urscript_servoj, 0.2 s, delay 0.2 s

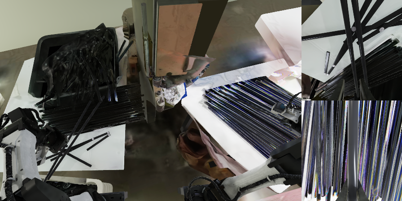R joints -61 121 110 -75 -18 -113, 254 -578 116, 30 8 -95, 77 -60 19, 9. L joints 34 88 66 -63 10 -109, 250 363 102, 17 -9 -98, 61 79 3, 25. Camera 54 12 798, 45 -3 -89, -7 -100 0
servoj([-1.0617, 2.1144, 1.9259, -1.3013, -0.3085, -1.9792]) # right
rq_move(230) # right
servoj([0.5947, 1.5344, 1.1590, -1.1060, 0.1727, -1.9028]) # left
rq_move(188) # left

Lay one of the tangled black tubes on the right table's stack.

servoj([-1.0696, 2.2880, 2.0873, -1.3001, -0.4058, -1.9236]) # right
rq_move(255) # right
servoj([0.6122, 1.5746, 1.1157, -1.0452, 0.2171, -1.9648]) # left
